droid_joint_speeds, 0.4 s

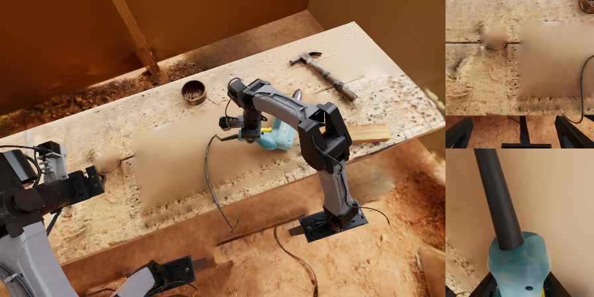R joints 22 123 100 -68 -4 -46, 374 -138 65, -6 7 -100, 92 -38 -8, 49. L joints 14 76 99 -85 7 10, 272 348 319, 47 -1 -88, 3 -100 2, 92. Camera 14 -2 855, 40 -2 -92, -29 -95 -10

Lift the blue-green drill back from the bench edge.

[0.03, 0.05, 0.03, 0.00, 0.02, 0.04, 0.93, 0.00, 0.00, 0.00, 0.00, 0.00, 0.00, 0.00]
